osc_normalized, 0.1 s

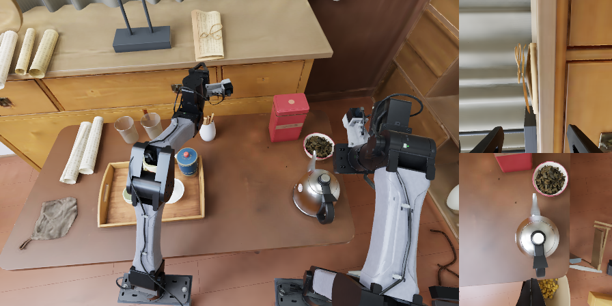R 272 -270 316, 47 1 -88, 3 -100 0, 0. L 665 124 259, 100 -6 -5, -5 1 -100, 61. Camera -86 -1 883, 55 3 -83, 3 -100 -1

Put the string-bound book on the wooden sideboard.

[0.000, 0.000, 0.000, 0.000, 0.000, 0.000, 1.00, -0.083, 0.011, 0.047, -0.045, 0.053, -0.005, -0.47]
